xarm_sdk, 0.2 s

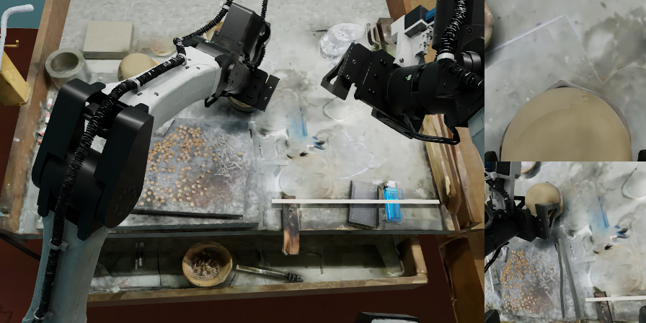R 329 -194 256, 51 31 -80, -19 -87 -46, 94. L 500 -57 62, 49 -28 -82, -49 -87 0, 93. Camera -3 -1 703, 45 -6 -89, -3 -100 6
right.set_servo_cartesian([328.7, -194.3, 256.1, -150.1, -22.6, -24.7])
right.set_gripper_position(848)
left.set_servo_cartesian([499.8, -57.1, 61.7, 179.7, -34.6, -29.5])
left.set_gripper_position(842)

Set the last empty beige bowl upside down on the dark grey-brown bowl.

right.set_servo_cartesian([328.9, -194.1, 256.1, -150.1, -22.6, -24.7])
right.set_gripper_position(850)
left.set_servo_cartesian([465.3, -37.4, 123.3, 180.0, -33.9, -29.6])
left.set_gripper_position(850)
